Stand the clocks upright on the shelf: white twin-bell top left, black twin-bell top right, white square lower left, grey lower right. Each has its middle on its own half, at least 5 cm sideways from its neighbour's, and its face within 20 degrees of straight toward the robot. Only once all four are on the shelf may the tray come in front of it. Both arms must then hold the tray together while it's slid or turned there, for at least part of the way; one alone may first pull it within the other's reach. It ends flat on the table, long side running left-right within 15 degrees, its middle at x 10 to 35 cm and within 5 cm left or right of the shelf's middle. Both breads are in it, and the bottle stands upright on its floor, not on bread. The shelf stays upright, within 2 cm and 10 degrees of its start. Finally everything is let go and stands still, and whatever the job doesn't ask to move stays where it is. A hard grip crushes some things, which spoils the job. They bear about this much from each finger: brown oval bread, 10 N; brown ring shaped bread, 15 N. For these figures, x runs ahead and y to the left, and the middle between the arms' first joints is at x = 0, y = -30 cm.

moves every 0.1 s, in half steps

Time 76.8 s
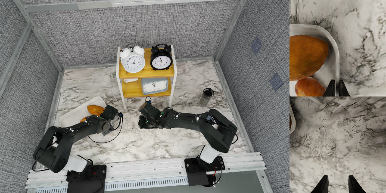C557 R491734351454585527589543515029 L437745354478588543551548428007

L540518404493518490495
L540520406493516490495
L542520408493514490495
L542520410493514490495
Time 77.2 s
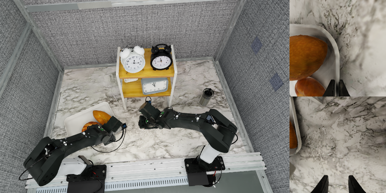C557 R491734351454585527589543515029 L443745341484588545540548422007

L543518414493514490495
L547518417495514488495
L555518421495514488495
L561518426495514488495
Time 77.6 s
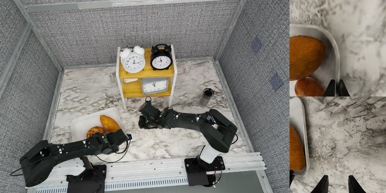C557 R491734351454585527589543515029 L451745330492588547527548417007

L566516432493512488495
L572516438493512490495
L577512449493510490495
L581510455491510489495
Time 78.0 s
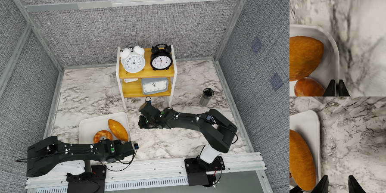C557 R491734351454585527589543515029 L461745322497587548517548414007

L570510464491508489495
L562510470491504489495
L546514475491502491495
L537516478491500491495
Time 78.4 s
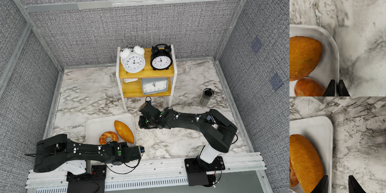C557 R491734351454585527589543515029 L468745320499588548514548413007

L525516482491500491495
L521514483491500491495
L519514483491500491495
L519514483491500491495
L519514483491500491495
L519514483491500491495
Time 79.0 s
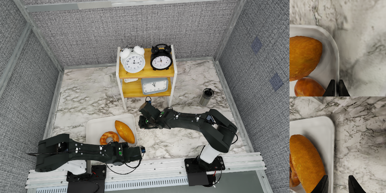C557 R491734351454585527589543515029 L469746320499587549514548414007

L517514483491500491495
L517512483491500491495
L515510485491500491495
L511508485490500493495
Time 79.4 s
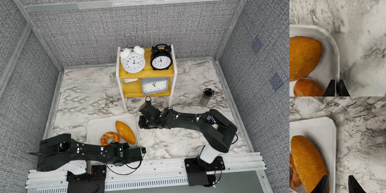C557 R491734351454585527589543515029 L470746319500587549514548413007

L509508489490500493495
L507506488492500496495
L503506490492500498495
L500504492
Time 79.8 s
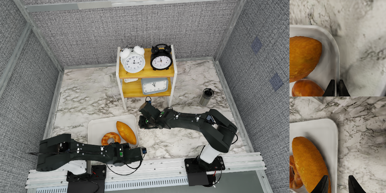C557 R491734351454585527589543515029 L471747318502588547515546413007

L498504494
L498504496
L496502498
L496502498
